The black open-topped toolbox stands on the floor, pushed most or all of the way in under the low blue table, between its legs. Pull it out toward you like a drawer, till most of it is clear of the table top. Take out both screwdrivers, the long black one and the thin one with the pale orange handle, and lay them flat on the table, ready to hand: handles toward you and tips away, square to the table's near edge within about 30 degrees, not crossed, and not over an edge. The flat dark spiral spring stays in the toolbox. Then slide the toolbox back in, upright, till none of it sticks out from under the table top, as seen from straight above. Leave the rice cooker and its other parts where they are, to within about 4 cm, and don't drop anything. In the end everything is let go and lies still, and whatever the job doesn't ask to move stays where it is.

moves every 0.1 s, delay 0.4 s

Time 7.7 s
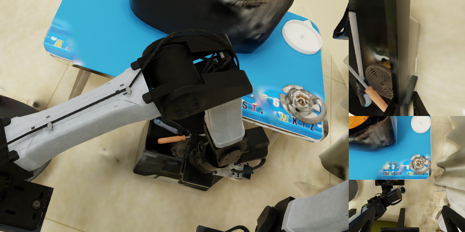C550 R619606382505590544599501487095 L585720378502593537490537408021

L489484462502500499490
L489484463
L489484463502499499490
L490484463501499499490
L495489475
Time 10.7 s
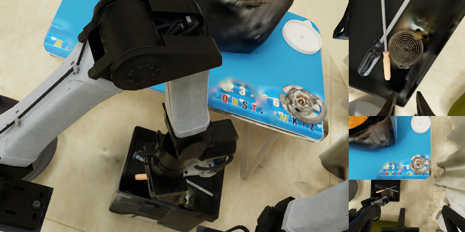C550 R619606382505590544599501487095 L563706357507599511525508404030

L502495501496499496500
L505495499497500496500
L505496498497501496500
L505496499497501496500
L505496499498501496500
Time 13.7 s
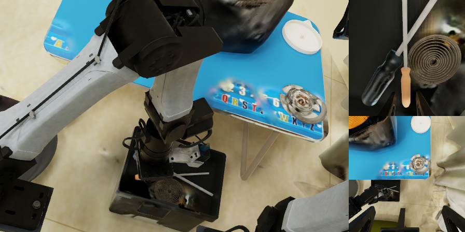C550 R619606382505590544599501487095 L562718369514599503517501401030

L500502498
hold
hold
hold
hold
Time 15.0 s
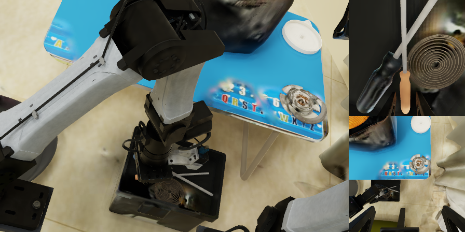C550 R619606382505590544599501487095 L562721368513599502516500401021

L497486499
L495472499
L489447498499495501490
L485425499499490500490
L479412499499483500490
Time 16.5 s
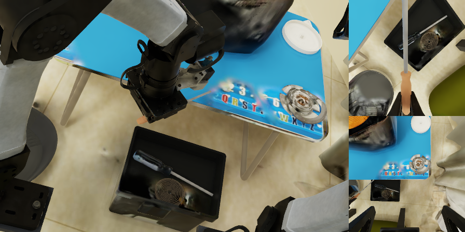C550 R619606382505590544599501487095 L548671375513599505558496419012

L441494555497468506490
L448499555496471506490
L454500556497473505490
L466511544497480505490
L474521531498486504490
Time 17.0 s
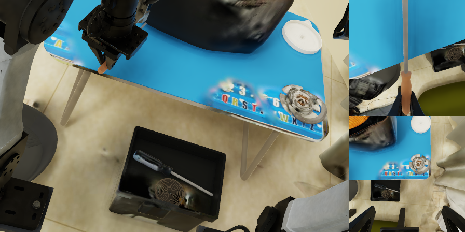C550 R619606382505590544599501487095 L525665396507600503589496455012

L483525513498492504490
L490523507500495503490
L493516506502497503490
L493514503502498503490
L492510501501498503490
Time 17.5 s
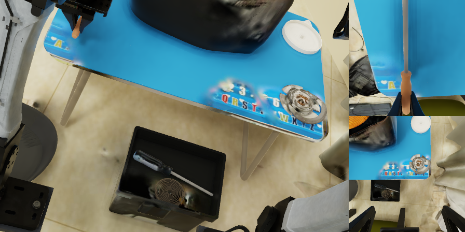C550 R619606382505590544599501487095 L511670416503600500599497483012

L492507499500498503490
L492504499500498503490
L492502498500498503490
L492503497499498503490
L492503496499498503490
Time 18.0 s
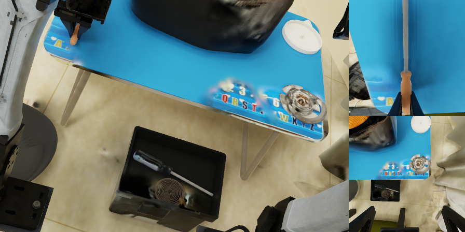C550 R619606382505590544599501487095 L511676418503600501599497484012

L493502497499498503490
L494501498
L497500499
hold
hold
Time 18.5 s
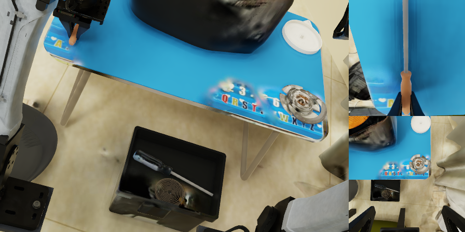C550 R619606382505590544599501487095 L510677418502600501599498485012

hold
hold
L500499499500500500518
L500499499500500500518
L500499499500500500515
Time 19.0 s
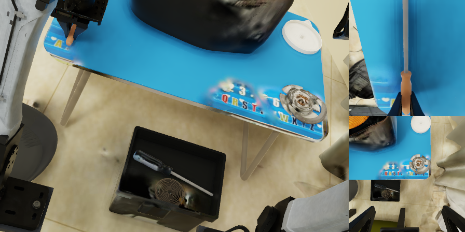C550 R619606382505590544599501487095 L509677418500600501599500486012

hold
hold
hold
L500492500500500500513
L501485500500500500513
L502471499500500500507
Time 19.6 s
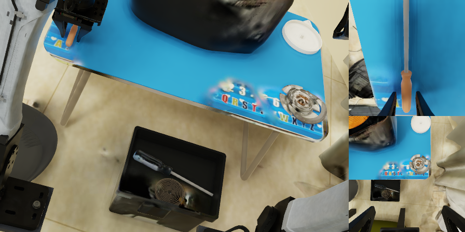C550 R619606382505590544599501487095 L509677418500600500599500486029

L504457500
L514455494504509499500
L524459485505518500500
L534473473504527501500
L540487466503533502500
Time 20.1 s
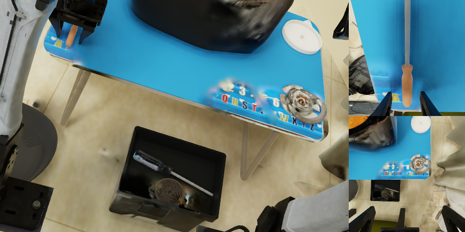C550 R619606382505590544599501487095 L509675416499600497599500487041

L539496463502534502500
L538498467503534502500
L540495472506534501500
L542494475507535500500
L543494475508535499500
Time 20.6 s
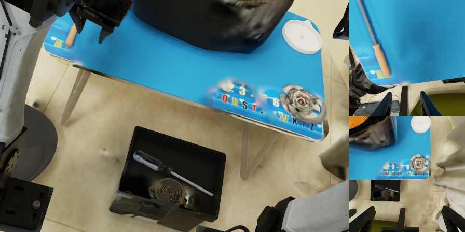C550 R619606382505590544599501487095 L519665408498600501593502463041

L542496476507535499500
L541499477507534499500
L540502479507534499500
L538508482506534499500
L536512484506534499500
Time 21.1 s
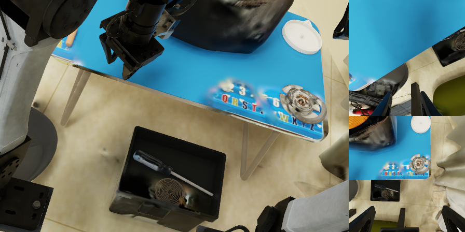C550 R619606382505590544599501487095 L534666392496600503568505427041

L536522487506535499500
L537533488505535500500
L536547491504536500500
L535553495504536500500
L533556500505536498500
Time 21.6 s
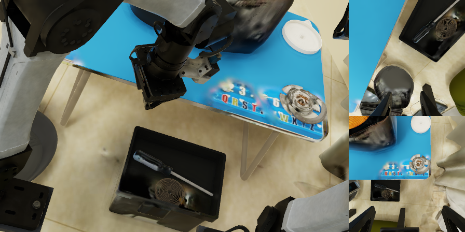C550 R619606382505590544599501487095 L547669381498600510532510406041

L533556503506535497500
L531549505505532496500
L530543506505528496500
L526530506505522495500
L523521505504518495500
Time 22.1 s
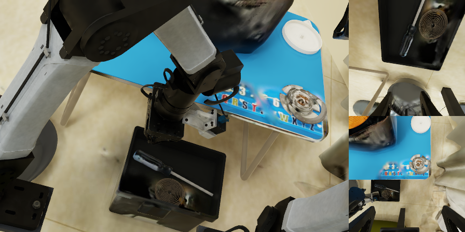C550 R619606382505590544599501487095 L556689375497599511491511401041

L519510503503513495500
L514506502502509496500
L511504500501506497500
L508504499501504498500
L507504498500504499500
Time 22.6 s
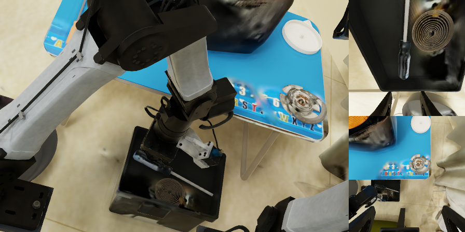C550 R619606382505590544599501487095 L561704376501599515465514407041

L506504498500504499500
L505503498
L505501500
L504500500
L503500500
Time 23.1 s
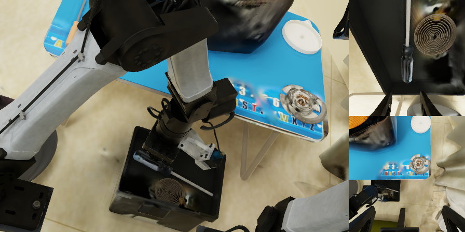C550 R619606382505590544599501487095 L562704376503599516461516409041

hold
hold
hold
hold
hold
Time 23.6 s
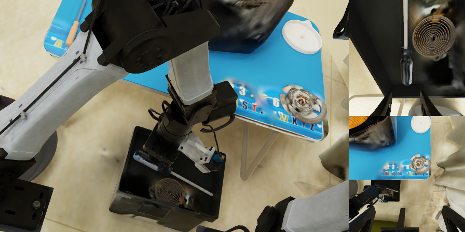C550 R619606382505590544599501487095 L563705376504599516459516410041

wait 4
L501511501501499499500
L501522502503498499500
L501529503503498499500
L500530504503498499500
L500526505502498499500
L501522507502498499500
L501517508502498499500
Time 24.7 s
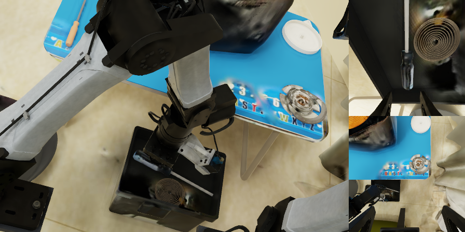C550 R619606382505590544599501487095 L564709376505598517459517410041

L503513508503498498500
L503506507503498498500
L501502506502498499500
L500499506
L499499505
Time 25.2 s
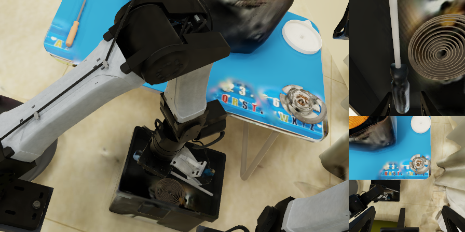C550 R619606382505590544599501487095 L564719376505599516459517410041

L497500504
L496501504
L496501503
L496501503
L497501502
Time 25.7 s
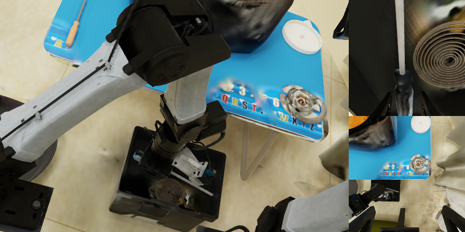C550 R619606382505590544599501487095 L566720377506598517459518410041

L497501500
L498501499
hold
L499501499
L499501499
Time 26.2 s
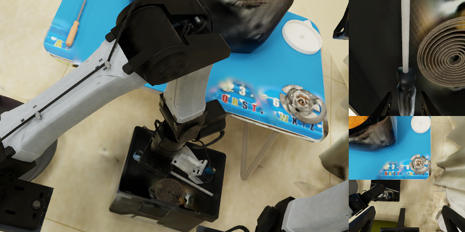C550 R619606382505590544599501487095 L565720378506598519461519410041

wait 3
L499500499500501500460
L499500499500501500460
L499500499500501500476
L499500499500500500476
L499500499500500500476
L498486497
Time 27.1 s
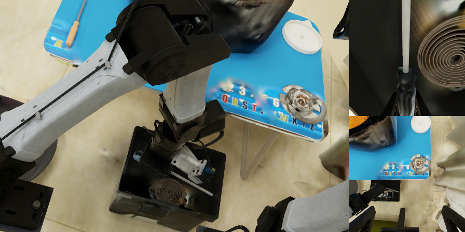C550 R619606382505590544599501487095 L565721378506598519461519410025

L497473494
L493448493499494500490
L494424495499487497490
L487408496499478497490
L483406495497473497490
L473411495495468499490
L464416495493466500490
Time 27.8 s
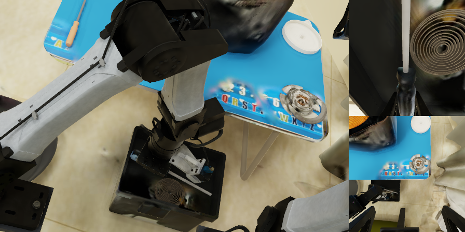C550 R619606382505590544599501487095 L563715376505598518463518409025

L460427499493464500490
L459436502493463499490
L462453503493462498490
L466465503493463497490
L470473503494463496490
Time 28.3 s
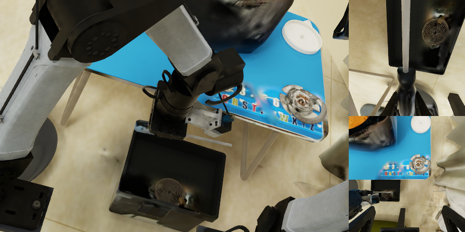C550 R619606382505590544599501487095 L556682376504598517496517402025

L472476506495464495490
L472478509496464494490
L470480511496464494490
L469483513496464494490
L470485513496464494490
